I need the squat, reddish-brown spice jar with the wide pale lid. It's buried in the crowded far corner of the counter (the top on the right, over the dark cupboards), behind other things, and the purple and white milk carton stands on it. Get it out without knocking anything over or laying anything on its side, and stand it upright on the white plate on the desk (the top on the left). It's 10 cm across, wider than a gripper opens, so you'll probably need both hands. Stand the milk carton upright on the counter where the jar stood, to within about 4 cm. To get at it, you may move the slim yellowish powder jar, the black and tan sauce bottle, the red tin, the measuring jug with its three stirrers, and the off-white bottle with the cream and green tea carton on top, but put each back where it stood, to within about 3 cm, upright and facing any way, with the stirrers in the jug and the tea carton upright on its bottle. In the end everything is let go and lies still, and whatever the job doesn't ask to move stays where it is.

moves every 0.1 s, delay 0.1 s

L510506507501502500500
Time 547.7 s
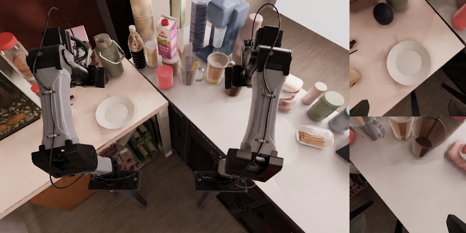C560 R555639365502588548600499499092 L423641369502588547600499498092

L519512514503504499500
L536522524505506499500
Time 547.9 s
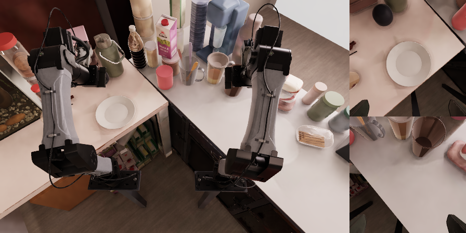C560 R555639365502588548600499499092 L425642371503588548600499496092

L546528529506507498500
L552531531506507498500
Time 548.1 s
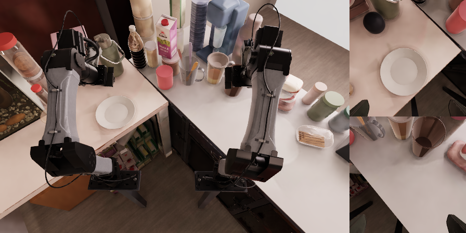C560 R555639365502588548600499499092 L431647377506586551600499490092

L552532532506506498500
L552536534505506498500
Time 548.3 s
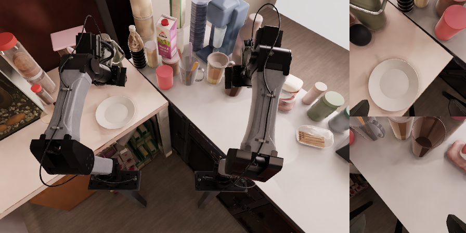C560 R555639365502588548600499499092 L441651383511582556599499483092

L552541535504506498500
L552541535504506499500
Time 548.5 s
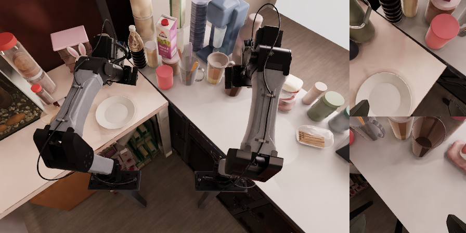C560 R555639365502588548600499499092 L450657391515579559597499478092

L552540534504507499500
L551540535504507499500
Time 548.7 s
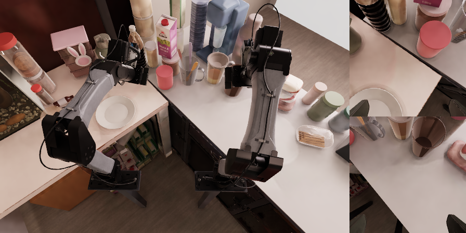C560 R555639365502588548600499499092 L460664398519577562596499472092

L550540535504507499500
L543542534503506500500
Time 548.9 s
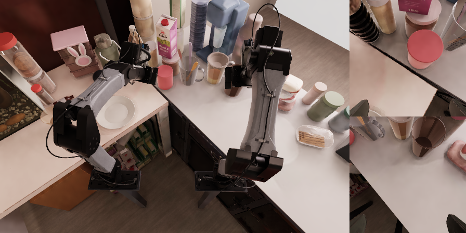C560 R555639365502588548600499499092 L467668403522574563595499469092

L536543533502505500500
L524534528
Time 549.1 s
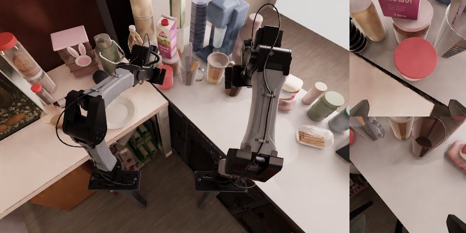C560 R555639365502588548600499499092 L476678411526572564593499464092

L517524524
L512504518
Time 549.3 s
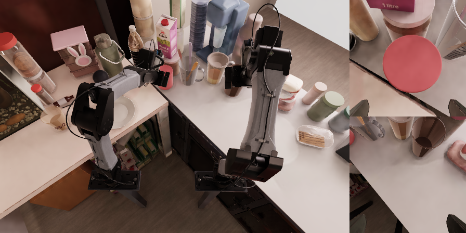C560 R555639365502588548600499499092 L479687414525574562593499463092

L510490514504500499500
L508485510505500499500
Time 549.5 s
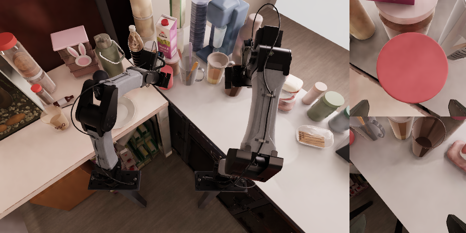C560 R555639365502588548600499499092 L479690416525575561593499463092

L507486509504500499500
L506489507503500499500
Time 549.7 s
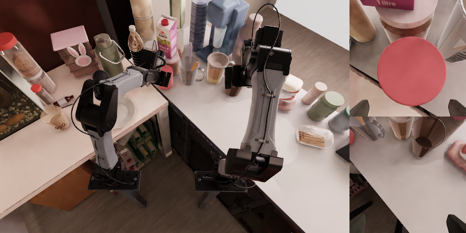C560 R555639365502588548600499499092 L480689417525574562593500463092

L506489507503500499500
L504492505
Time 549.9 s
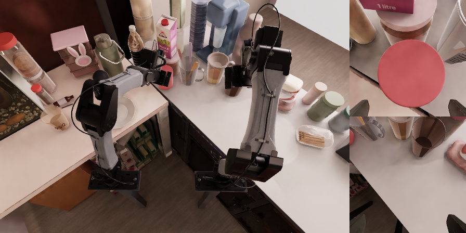C560 R555639365502588548600499499092 L480687418526573563593500463092

L502497503
hold
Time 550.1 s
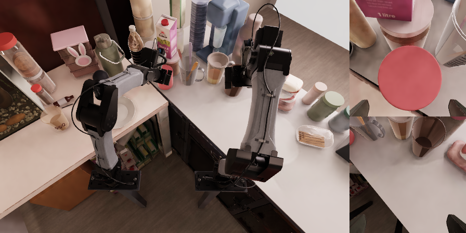C560 R555639365502588548600499499092 L481686418526572564593500462092

hold
hold
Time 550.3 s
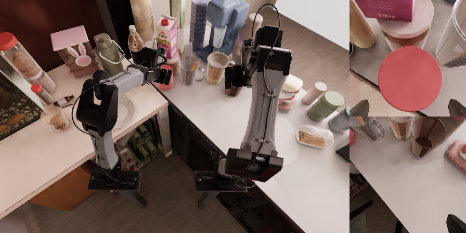C560 R555639365502588548600499499092 L481686418526572564593500463092

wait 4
L503505505
L506509511
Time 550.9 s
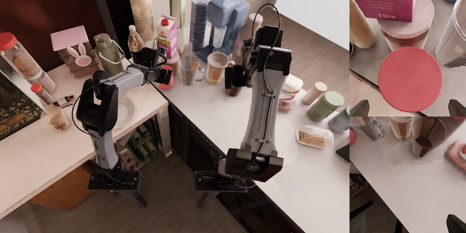C560 R555639365502588548600499499092 L481686419526572564593500463092

L507515515
L508517516
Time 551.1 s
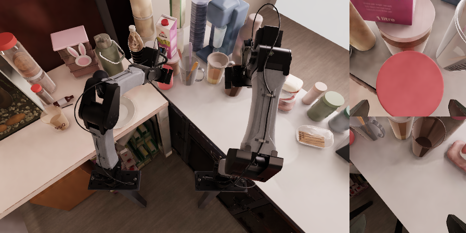C560 R555639365502588548600499499092 L482688421526572564593500463092

L507517515
L507515515
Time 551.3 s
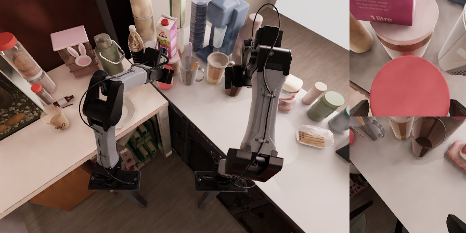C560 R555639365502588548600499499092 L483690423526573564593500463092

L506513513
L505512511
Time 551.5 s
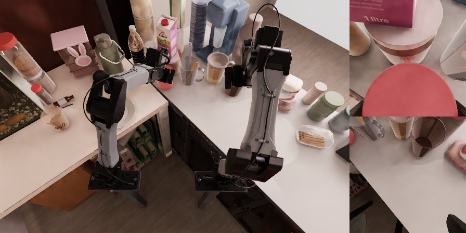C560 R555639365502588548600499499092 L485694426526573564593500463092

L503507507
L502503503
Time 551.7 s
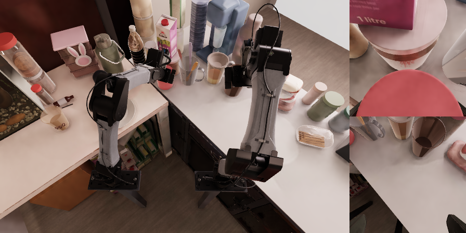C560 R555639365502588548600499499092 L485696428526573564593500463092

L501500501501500500460
L501499501501500500460
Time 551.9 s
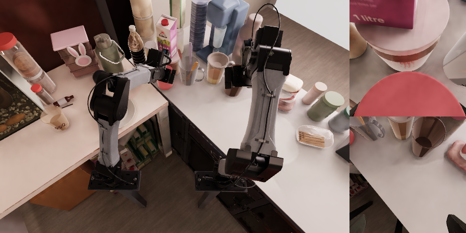C560 R555639365502588548600499499092 L485697429526573564593500463088

L501500501501500500460
L500500501501500500460
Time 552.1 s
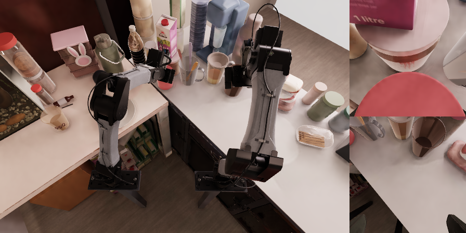C560 R555639365502588548600499499092 L485697429526573564593500463085

L499482502502500499460
L496465502503500499490
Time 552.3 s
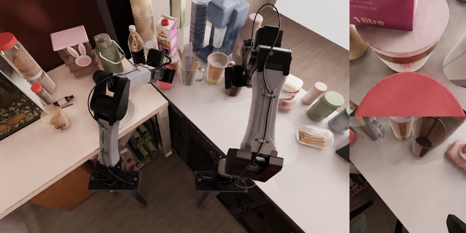C560 R555639365502588548600499499092 L486697429526572564593500463085

L479455503504496498490
L462446504506492497490
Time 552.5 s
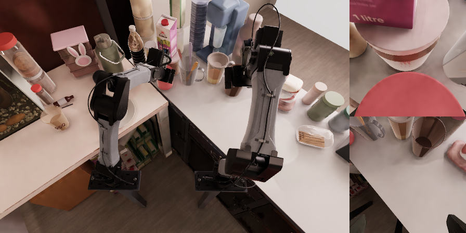C560 R555639365502588548600499499092 L485696428525574562593500463085

L444447502507488497490
L428451502508485497490
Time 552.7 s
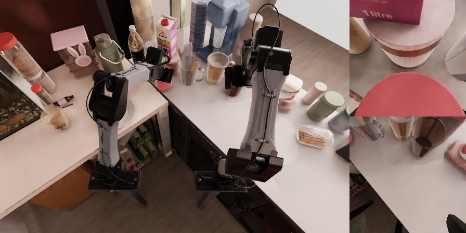C560 R555639365502588548600499499092 L483696427524575561593500464085

L422464497506484498490
L423477494504484499490
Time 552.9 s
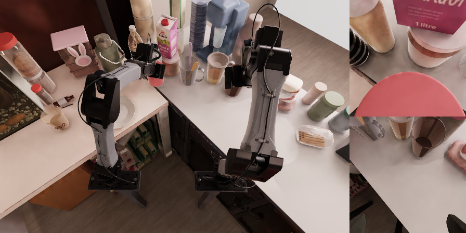C560 R555639365502588548600499499092 L470688429518573566596500473085

L426482492503485500490
L427481492504485500490
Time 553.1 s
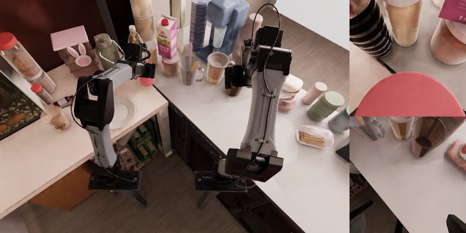C560 R555639365502588548600499499092 L458689428512574566598500482085

L437486493505487499490
L447494494505489500490
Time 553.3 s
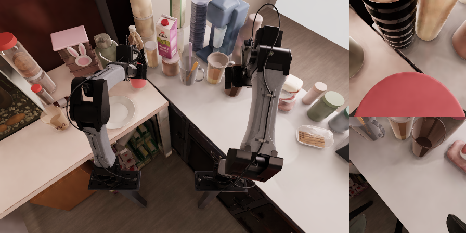C560 R555639365502588548600499499092 L447690427507574567600500490085

L467503493504494500490
L481509493503497500490
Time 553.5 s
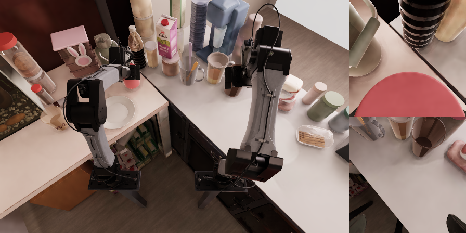C560 R555639365502588548600499499092 L439691427503573568600500496085

L490505493
L492502493501499500490
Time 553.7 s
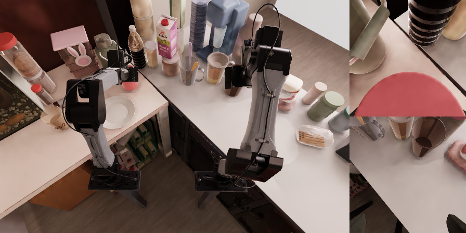C560 R555639365502588548600499499092 L438694426502572569600500497085

L492502492499499500490
L492501493
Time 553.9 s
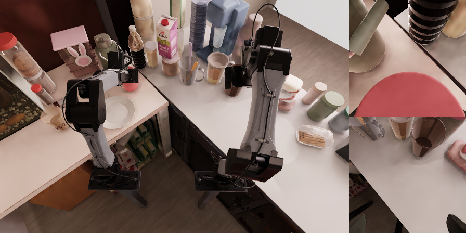C560 R555639365502588548600499499092 L438695426502572569600500497085

L495504492500500500490
L499506491
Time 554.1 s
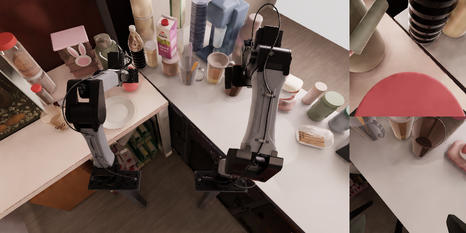C560 R555639365502588548600499499092 L438695426502572569600500497085

L499504492500501500514
L498501494500501500508
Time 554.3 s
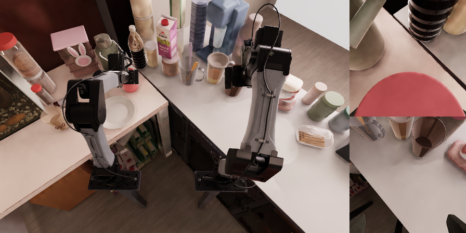C560 R555639365502588548600499499092 L438696425502572569600500497085

R491507507503500500500 L496488489500500500507
R481514514507501500500 L496477484
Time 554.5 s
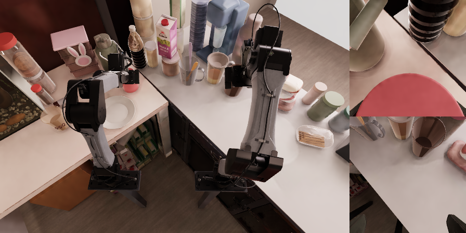C560 R555640365502587548600499499092 L438696425502572569600500497091

R465524524512502499500 L498457479501501500500
R456530528515505499500 L500436481505502499500
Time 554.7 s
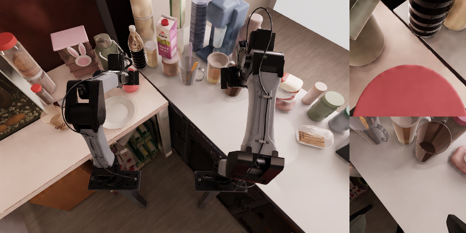C560 R551643369501585553600498502092 L438696422502575566600500497091

R452535530516508500500 L517424494513508497500
R455539531516511500500 L533422508519513495500
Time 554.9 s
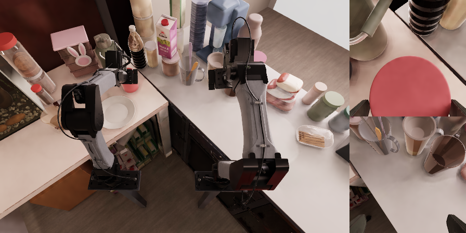C560 R543647374499580560600497505092 L437691419502575566600500497091

R457541532516513500500 L549428514521519493500
R459540532517513500500 L557434515522522492500
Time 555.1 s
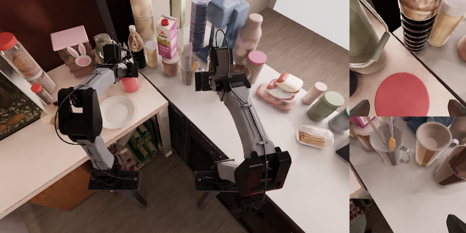C560 R530655382499571570600498504092 L443676423507566575600499492091

R460541534517513499500 L559434515522523492500
R460545534516512498500 L559434514522524493500
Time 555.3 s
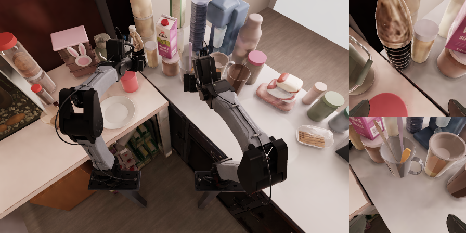C560 R521661388500562579600499501092 L451667427517556581598497482091

R460545534516512497500 L559436514522524493500
R460545533516511497500 L559444515520524494500
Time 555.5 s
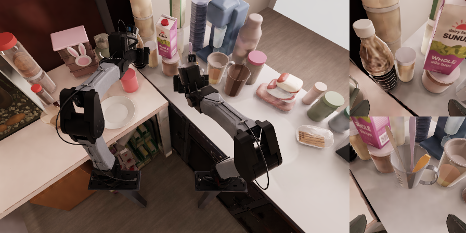C560 R511668395501553585600500499092 L461654431528542586595497471091

R461544533516511496500 L554470520513521496500
R461544533516511495500 L549488525509517498500
